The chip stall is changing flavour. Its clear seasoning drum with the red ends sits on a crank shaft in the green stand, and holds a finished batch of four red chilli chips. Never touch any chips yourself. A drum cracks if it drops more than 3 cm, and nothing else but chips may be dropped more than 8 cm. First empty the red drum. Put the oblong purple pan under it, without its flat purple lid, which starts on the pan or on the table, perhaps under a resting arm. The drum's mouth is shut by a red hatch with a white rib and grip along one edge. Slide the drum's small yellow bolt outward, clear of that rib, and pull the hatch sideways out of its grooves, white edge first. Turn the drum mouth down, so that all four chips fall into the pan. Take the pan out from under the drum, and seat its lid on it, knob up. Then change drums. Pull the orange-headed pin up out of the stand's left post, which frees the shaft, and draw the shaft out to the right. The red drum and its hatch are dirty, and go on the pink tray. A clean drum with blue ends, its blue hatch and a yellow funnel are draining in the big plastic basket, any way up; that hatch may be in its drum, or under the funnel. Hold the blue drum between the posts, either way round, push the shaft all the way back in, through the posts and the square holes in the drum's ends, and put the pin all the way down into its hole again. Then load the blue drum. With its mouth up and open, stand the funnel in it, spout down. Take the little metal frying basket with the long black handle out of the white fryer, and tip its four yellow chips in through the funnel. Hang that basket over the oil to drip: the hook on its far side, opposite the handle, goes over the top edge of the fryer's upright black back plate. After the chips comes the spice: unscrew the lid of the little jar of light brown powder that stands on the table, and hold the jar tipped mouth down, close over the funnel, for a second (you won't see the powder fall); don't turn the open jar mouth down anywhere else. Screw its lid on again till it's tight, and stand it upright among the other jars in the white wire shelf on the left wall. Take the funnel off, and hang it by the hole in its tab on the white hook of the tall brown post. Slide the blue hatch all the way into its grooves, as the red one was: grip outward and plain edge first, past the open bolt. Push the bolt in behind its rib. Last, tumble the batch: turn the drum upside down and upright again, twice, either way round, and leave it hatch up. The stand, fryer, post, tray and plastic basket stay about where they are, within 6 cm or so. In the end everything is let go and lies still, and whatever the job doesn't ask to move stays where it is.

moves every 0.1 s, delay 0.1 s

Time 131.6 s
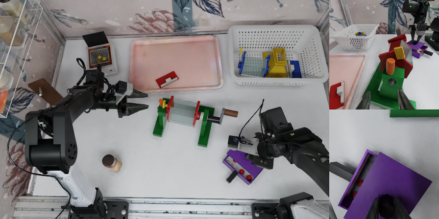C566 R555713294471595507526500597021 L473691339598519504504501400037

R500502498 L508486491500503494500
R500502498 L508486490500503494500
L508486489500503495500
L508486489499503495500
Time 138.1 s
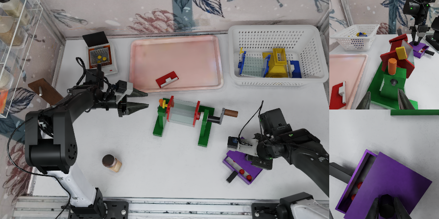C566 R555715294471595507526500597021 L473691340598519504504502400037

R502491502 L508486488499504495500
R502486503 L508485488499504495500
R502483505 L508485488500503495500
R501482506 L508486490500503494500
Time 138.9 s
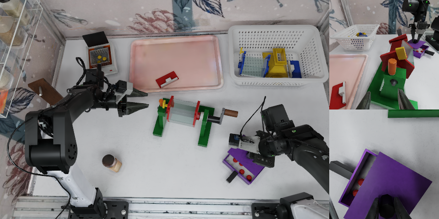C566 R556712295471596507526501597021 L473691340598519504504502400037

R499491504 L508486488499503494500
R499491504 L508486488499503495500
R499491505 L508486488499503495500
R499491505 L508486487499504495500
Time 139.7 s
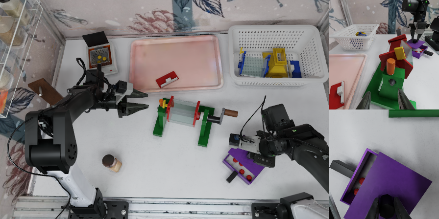C566 R556711295471596506526502597021 L473691339598519504504501400037

R499496502 L508486489500503495500
R500497500 L508486488499503495500
R500497501 L508486488499503494500
R499497501 L508486488499503495500
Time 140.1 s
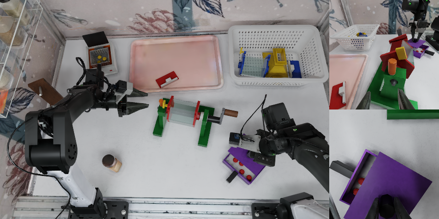C566 R556710295471596507526501597021 L473691340598519504504502400037

R499497501 L508486488499503495500
R499497501 L508486487499504495500
R499497501 L508486487499504495500
R499497501 L508486488499503495500
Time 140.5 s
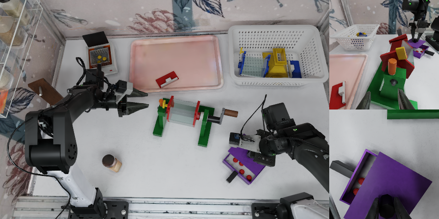C566 R556710295471596507526501597021 L473691339598519504504501400037

R499497501 L508486490500503494500
R499497501 L508485491501503494500
L508486489500503495500
L508486489499503495500
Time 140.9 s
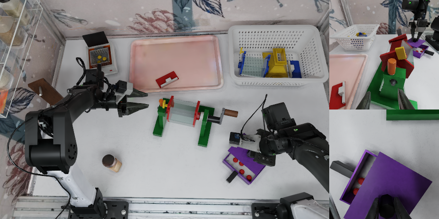C566 R556710296471595507526500597021 L473691339598519504504502400037

L508486488499503495500
L508486488499503494500
R500501500 L508486488499503495500
R499503500 L508486488499503495500
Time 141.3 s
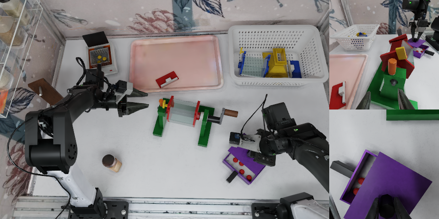C566 R556710296471595507526500597021 L473691340598519504504502400037

R498506499 L508486488499504495500
R497508498 L508486488499504495500
R497510497 L508486488500503495500
R497512495 L508486490500503494500
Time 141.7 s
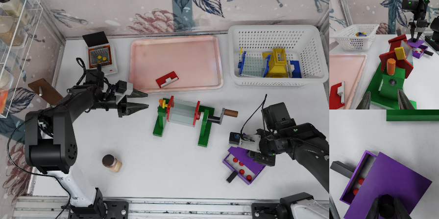C566 R556710296471595508526500597021 L473691339598519504504501400037

R498515494 L508486490500503494500
R498514494 L508486489500503495500
R499512495 L508486488499503495500
R499511496 L508486488499503495500
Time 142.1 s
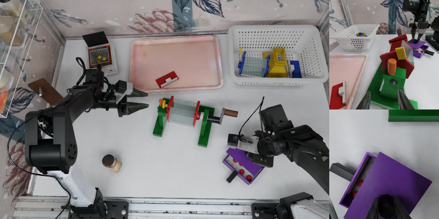C566 R555711295471595508525500597021 L473691339598519504504502400037

R500510496 L508486488499503495500
R501510495 L508486488499503494500
R501509495 L508486488499503495500
R502509495 L508487488499503495500
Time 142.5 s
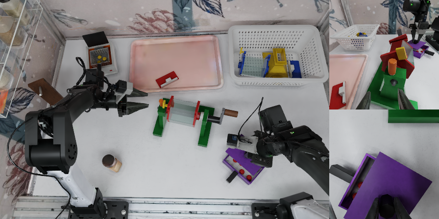C566 R554712295470595508525500597021 L473691340598519504504502400037

R502509495 L508486487499504495500
R502509495 L508486488499504495500
R502509495 L508486488499503495500
R502509495 L508486490500503495500
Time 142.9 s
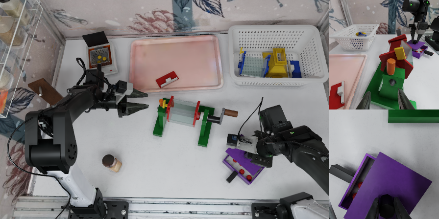C566 R554712295470595508525500597021 L473691339598519504504501400037

R501507496 L508486490500503494500
R501504498 L508486489500503495500
R500503500 L508486489500503495500
R501502500 L508486489500503494500
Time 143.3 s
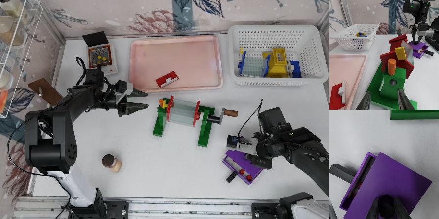C566 R554713294471595507526501597021 L473691339598519504504502400037

R501502500 L508486488499503495500
R501502499 L508487488499503495500
R501502499 L508487488499503495500
R501502499 L508487487499503495500
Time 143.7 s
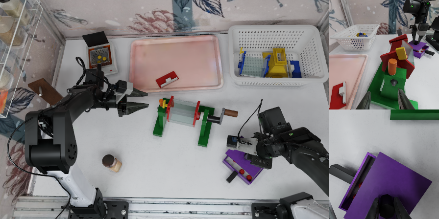C566 R554713294471595507526501597021 L473691340598519504504502400037

R501502499 L508487487499503495500
R501502499 L508487487499503495500
R501502499 L508486488499504495500
R501502499 L508486488499504495500
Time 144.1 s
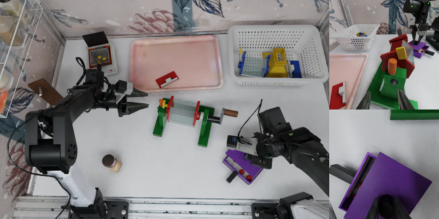C566 R554713294471595507526501597021 L473691340598519504504502400037

L508486488499503495500
L508486490500503494500
L508486490500503494500
L508486489500503495500
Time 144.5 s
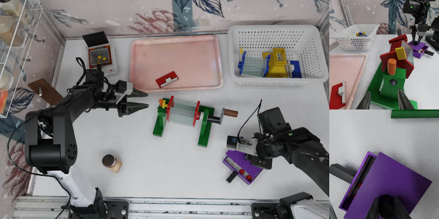C566 R555714294471595507526501597021 L473691339598519504504502400037

L508486488499503495500
L508486488499503495500
R500501500 L508487488499503495500
L508486488499503495500
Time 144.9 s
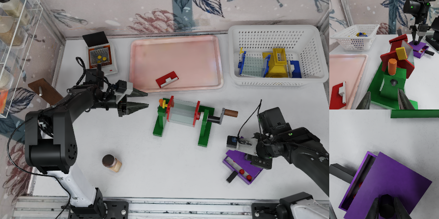C566 R555714294471596507526501597021 L473691340598519504504502400037

R500503500 L508487487499503495500
R500503500 L508487487499503495500
R500505501 L508487487499504495500
R500505501 L508486488500504495500
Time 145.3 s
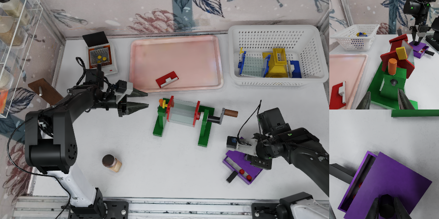C566 R555715294471596507526501597021 L473691340598519504504501400037

R499505501 L508486488500503495500
R500506500 L508485490500503494500
R500506499 L508485490500503494500
R501506499 L508486489499503495500
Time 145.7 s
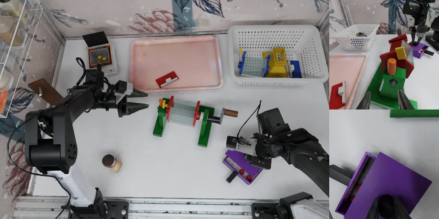C566 R554715294471595508526500597021 L473691339598519504504502400037

R501506498 L508486489499503495500
R501506498 L508486488499503495500
R501506499 L508486489500503495500
R501506499 L508486489500503495500
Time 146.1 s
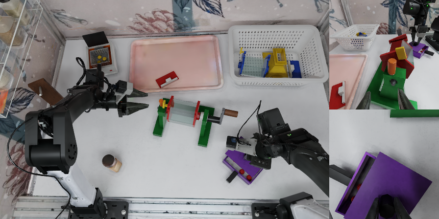C566 R554715294471595508526500597021 L473691339598519504504501400037

R501506499 L508486488500503495500
R501506499 L508486488499504495500
R500506498 L508486487499504495500
R501506499 L508486488499503495500
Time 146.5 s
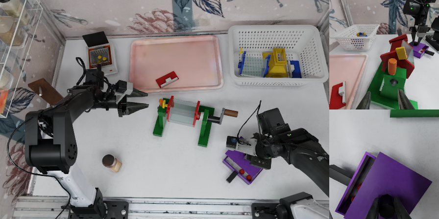C566 R554715294471595508526500597021 L473691339598519504504501400037

R501506499 L508486490500503495500
R501506499 L508486490500503495500
R501506499 L508486489500503495500
R501506499 L508486489500503494500
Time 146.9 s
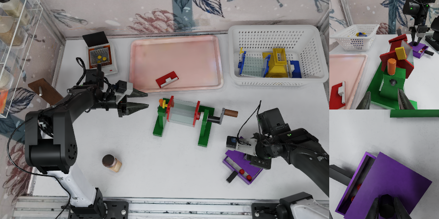C566 R554715294471595508526500597021 L473691339598519504504501400037

R501506499 L508486489500503495500
R500506499 L508486488499503495500
R500506499 L508486488499503495500
R501506499 L508486488499503495500
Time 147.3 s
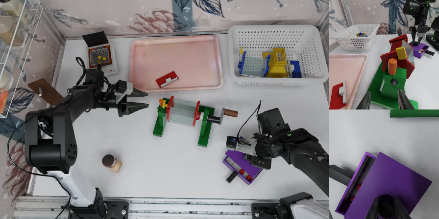C566 R554715294471595508526500597021 L473691340598519504504502400037

R501506499 L508486487499504495500
R501506498 L508486487499504495500
R501506498 L508486488499503495500
R501506499 L508486490500503494500
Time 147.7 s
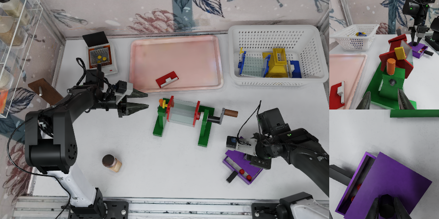C566 R554715294471595508526500597021 L473691339598519504504501400037

R501506499 L508486491500503495500
R501506498 L508486489500503495500
R500506499 L508486489500503495500
R501506499 L508486489499503495500
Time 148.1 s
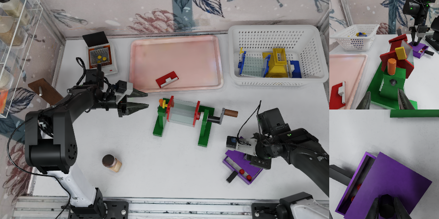C566 R554715294471595508526500597021 L473691339598519504504502400037

R501506499 L508486488499503495500
R501506498 L508486488499503495500
R501506499 L508486488499503495500
R501506499 L508486488500503495500
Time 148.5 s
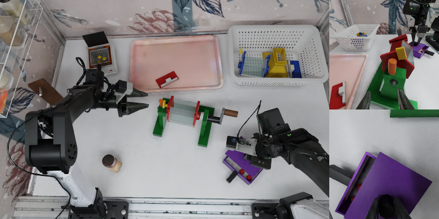C566 R554715294471595508526500597021 L473691340598519504504502400037

R500506499 L508486488500504495500
R501506499 L508486488500504495500
R501506499 L508486488499503495500
R501506499 L508486490500503495500
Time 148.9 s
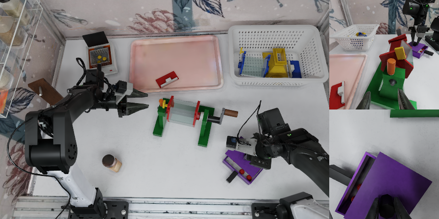C566 R554715294471595508526500597021 L473691339598519504504501400037

R500506498 L508486490500503495500
R501506499 L508486489500503495500
R501506499 L508486489500503495500
R501506498 L508486489500503495500
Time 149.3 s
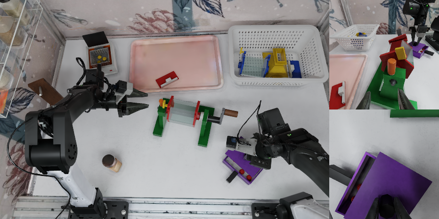C566 R554715294471595508526500597021 L473691339598519504504502400037

R501506499 L508486488499503495500
R501506499 L508486488499503495500
R501506498 L508486488499503495500
R501505499 L508486488499503495500
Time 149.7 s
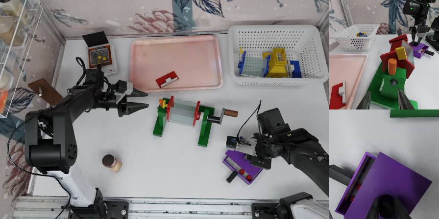C566 R554715294471595508526500597021 L473691340598519504504502400037

R501504499 L508486488499503495500
R501500500 L508486488500504495500
R501496501 L508486488500504495500
R502491502 L508486488500503495500
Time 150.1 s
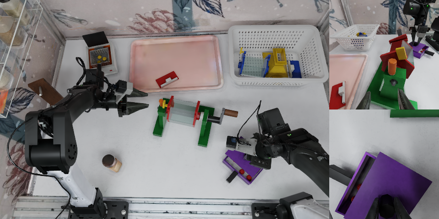C566 R554715294471595508526500597021 L473691339598519504504501400037

R502486503 L508486490500503495500
R502483505 L508486490500503495500
R501482506 L508486489499503495500
R502485505 L508486489499503495500
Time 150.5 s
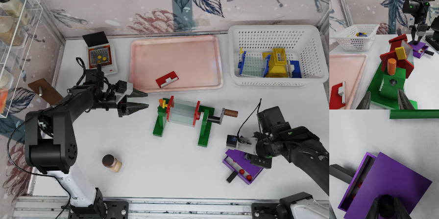C566 R555713295471596507526501596021 L473691339598519504504502400037

R502487504 L508486489499503495500
R501489504 L508486489500503495500
R500490504 L508486489500503495500
R500491505 L507487489500503495500
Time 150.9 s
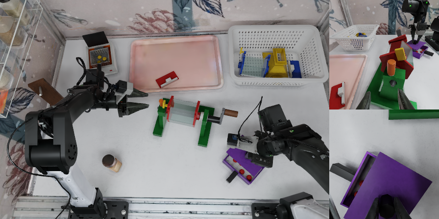C566 R555712295472596506527502596021 L473691339598518504503502400037

R500491505 L506489491499503495500
R500491505503499501490 L505490491499502495500
R500491505503499501490 L505491491499502496500
R500491505503499501490 L505491492500502496500
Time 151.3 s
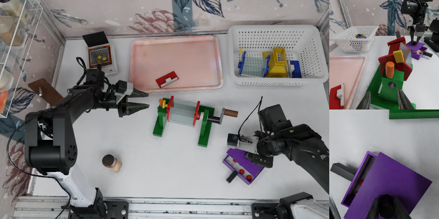C566 R555712295472596506527502596021 L474690339598517503503501400037

R500491505503499501490 L505491492500502496500
R500491506503499501490 L505491492500502496500
R500492505 L505491491499502496500
R499494504 L505490491499502496500
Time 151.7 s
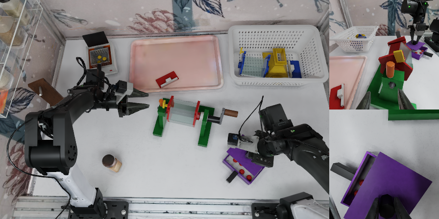C566 R555711295471596507527501596021 L474690339598517503503502400037

R500497501 L505490491499503496500
R500497502 L505490491500503496500
R499497502 L505490492500502496500
R500497502 L505490494500502496500
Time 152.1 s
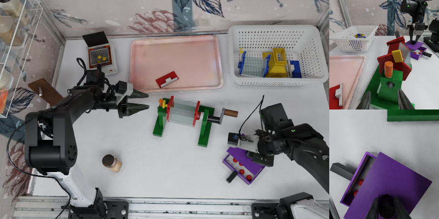C566 R555710295471596507526501596021 L474690338598517503503501400037

R499497502 L505490494500502496500
R500497502 L505490493500502496500
R499497502 L505490493500502496500
R499497502 L505490493500502496500
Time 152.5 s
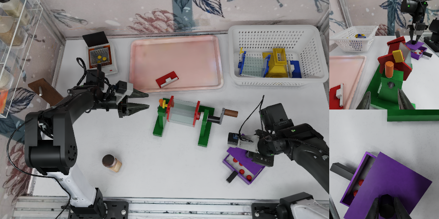C566 R555710295471596507526501597021 L474690338598517503503501400037

R499497502 L505490493500502496500
R499497502 L505490493500502496500
R499497502 L504492493500502497500
R499497502 L504493494499502497500
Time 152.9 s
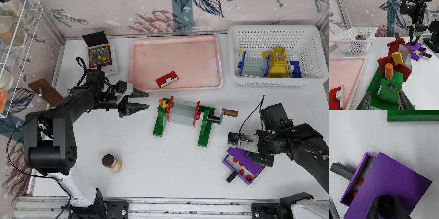C566 R555710296471596507526501597021 L474689338599516503502502400037

R500498501 L503494494499502497500
L503494494499502497500
L503494495
L503494496
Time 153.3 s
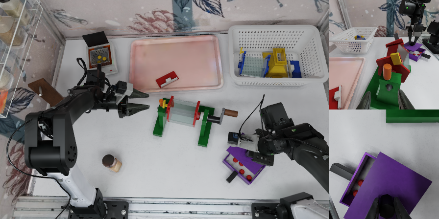C566 R555710296471595508526500597021 L474689337599516502502500400037

L503494497
L503494498
L503494498
L503494498
L503494498
L503494498
L503494498
L503494498
L503494498
R499500498 L503494498
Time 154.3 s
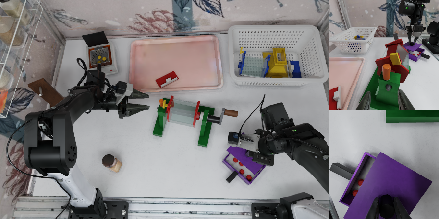C566 R555710296471595508526500597021 L474689337599516502502500400037

R498500497 L503495498
R497502493 L502496499
R496503489 L501497500
R496506484 L501497500
